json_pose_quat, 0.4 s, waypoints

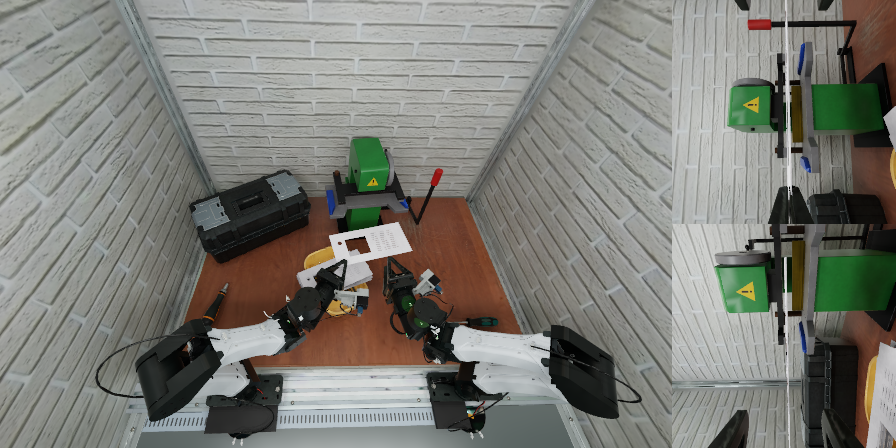R 269 -93 233, 97 23 0, 0 2 -100, 45. L 275 36 232, 85 -52 0, 0 0 -100, 2. Camera -105 83 900, 62 -3 -79, -2 -100 3
{"right": {"position": [0.269, -0.093, 0.233], "rotation": [0.557, -0.550, 0.445, -0.435], "gripper": 0.045}, "left": {"position": [0.275, 0.036, 0.232], "rotation": [0.346, -0.344, 0.616, -0.618], "gripper": 0.002}}

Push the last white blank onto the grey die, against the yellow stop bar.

{"right": {"position": [0.268, -0.093, 0.231], "rotation": [0.556, -0.552, 0.444, -0.434], "gripper": 0.046}, "left": {"position": [0.275, 0.036, 0.231], "rotation": [0.343, -0.346, 0.621, -0.614], "gripper": 0.000}}
